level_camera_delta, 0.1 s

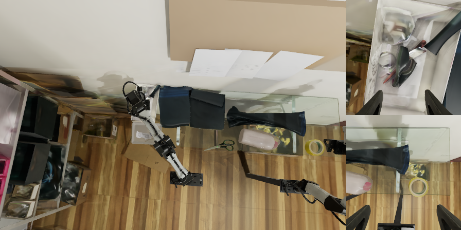R 842 1182 85, 1 88 47, 100 1 -5, 94. L -197 1397 338, -2 94 35, 100 -1 7, 59. Camera 1499, 0 98 19, 100 0 0

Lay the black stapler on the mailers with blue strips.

L500516507499520507499
